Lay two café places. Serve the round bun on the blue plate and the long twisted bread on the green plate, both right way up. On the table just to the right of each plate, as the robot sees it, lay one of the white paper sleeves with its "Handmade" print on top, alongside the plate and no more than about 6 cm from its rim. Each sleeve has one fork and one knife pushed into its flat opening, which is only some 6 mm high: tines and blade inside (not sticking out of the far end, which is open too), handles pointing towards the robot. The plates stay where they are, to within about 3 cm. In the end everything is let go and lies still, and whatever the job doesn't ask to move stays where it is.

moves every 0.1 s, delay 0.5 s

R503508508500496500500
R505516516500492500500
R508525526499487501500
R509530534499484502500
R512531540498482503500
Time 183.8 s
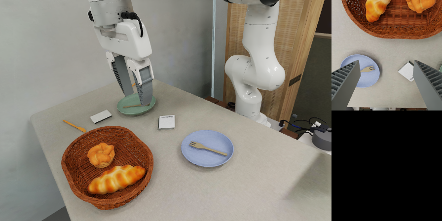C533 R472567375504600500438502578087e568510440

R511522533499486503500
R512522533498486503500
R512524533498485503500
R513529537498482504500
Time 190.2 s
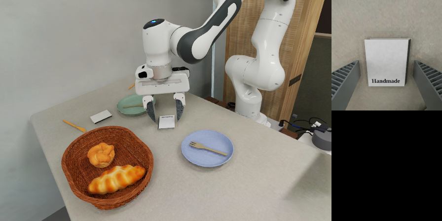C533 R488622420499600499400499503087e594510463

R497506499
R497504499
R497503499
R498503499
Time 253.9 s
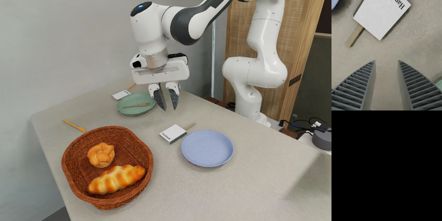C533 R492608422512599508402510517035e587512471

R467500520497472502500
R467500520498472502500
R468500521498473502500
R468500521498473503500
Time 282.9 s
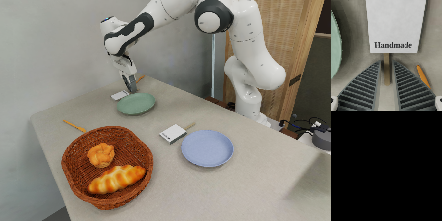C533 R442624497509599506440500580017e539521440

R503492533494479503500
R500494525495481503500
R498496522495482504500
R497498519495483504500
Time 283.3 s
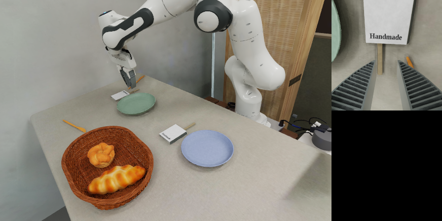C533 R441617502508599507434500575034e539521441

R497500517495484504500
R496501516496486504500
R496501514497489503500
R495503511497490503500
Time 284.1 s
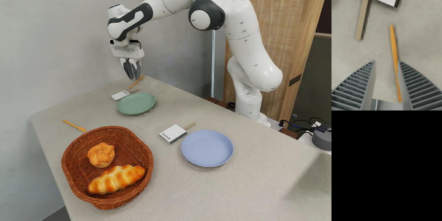C533 R443615519504600503416502554035e538521449

R493507511499493503500
R493505509500494504500
R492503507500496504500
R492502506500496504500
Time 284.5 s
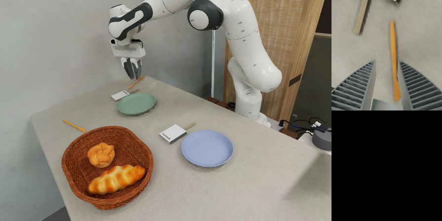C533 R444616521503600501413502549035e537522451

R492502505500497503500
R492502505500497503500
R492502505500497503500
R493502505500497503500
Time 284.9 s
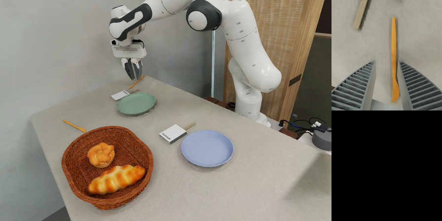C533 R444617522503600500411503545035e536522452

R493502505500497503500
R493502506500497503500
R493502506500497503500
R493502505500497503500
R493502505500497503500
R493502505500497503500
R494502505500497503500
R494502505500497503500
R494502505500497503500
R494502505500498503500
R494502504501498503500
R494502504501498503500
R495502504501498502500
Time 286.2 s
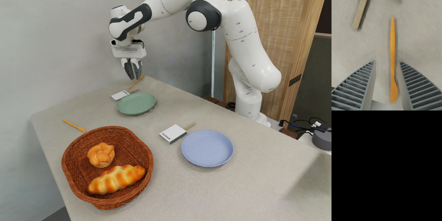C533 R444617522503600499410503544035e536523452

R495502504
R496502504
R496502504
R496501504
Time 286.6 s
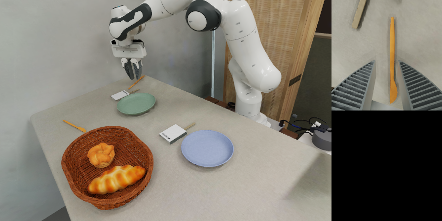C533 R443617523502600499410502544035e536523452

R496501504
R496507505500498502500
R495512506500498502500
R495515506500498502500
R495515506501498502500
R496514505501498503500
R496513504501498503500
R497511503500498503500
R498510502500498503500
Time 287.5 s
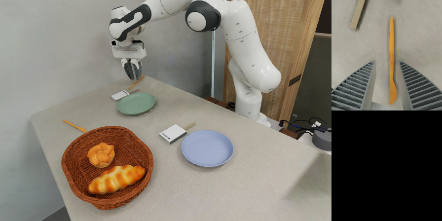C533 R443619523502600499410503544035e536523452

R498509502500498503500
R498509502500498503500
R498509502500498503500
R498508502500498503500
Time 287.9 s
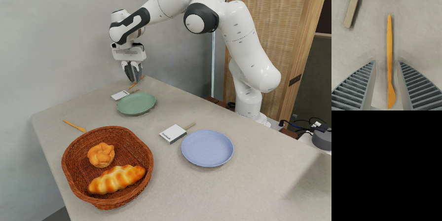C533 R443622524503600500410502544035e534524452

R498507502500498503500
R498505502500498503500
R498504502500498503500
R498504502500498503500
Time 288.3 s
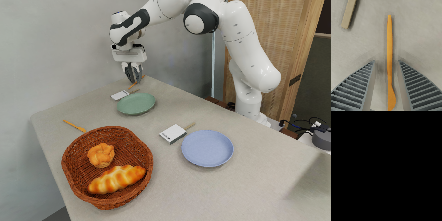C533 R443624524502600500410502544035e534524452

R498504502500498503500
R499503501
R499502500
R499502500
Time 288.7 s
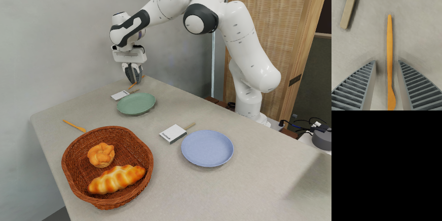C533 R443625524502600500410502543035e534524452

R500502500
R501502499
R501502499
R501503499
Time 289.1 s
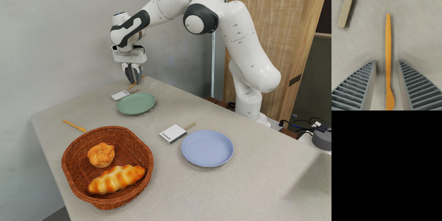C533 R442625524501600501410501543035e534524452

R501504499
R501504499
R501504499
R501504498
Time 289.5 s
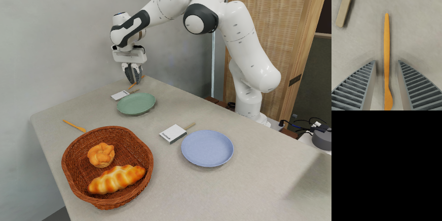C533 R442625525500600501409500542035e534524452

R502504498
R502504498
R502504498
R502504498
R502504498
R502504498
R502504498
R502503498
R502502498
R502502498499500500495
R502502498499500500495
R502502498499500500491
R502502498499500500491
R501502498499500500491
R501501498500500500491
R501501498500500500491
R501501499500500500491
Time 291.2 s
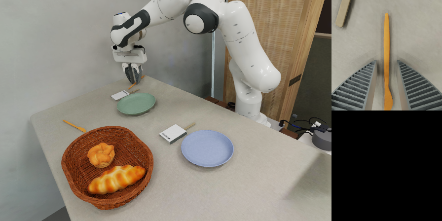C533 R442625525500600500409500542030e534524452

R501501499500500500493
R502501499500500499494
R502501499500500499495
R502500499500500499495
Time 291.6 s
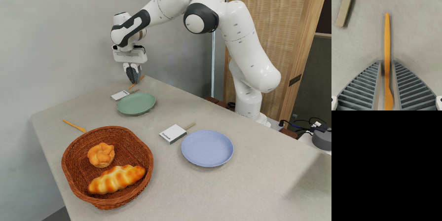C533 R442625525500600500409500542017e534524452

R502500499500500499495
R502500499500500499495
R502491499500500499506
R502481499
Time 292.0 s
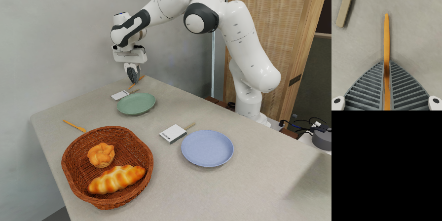C533 R442625525500600500409500542007e534524452

R502473499
R502467499
R505471499
R507477499
R508484500
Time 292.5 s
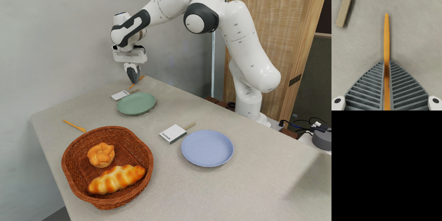C533 R442625525500600500409500542007e534524452

R508489501500502497500
R508490501500502497500
R508490501500502497500
R507490500500502497500
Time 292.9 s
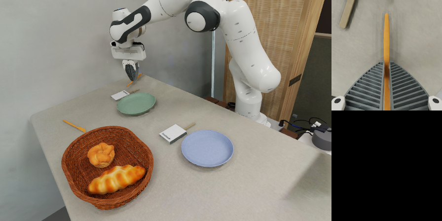C533 R440620524498600500409498541007e535523452

R507490500500501497500
R507490499500501497500
R507490499500501497500
R507490499500501497500
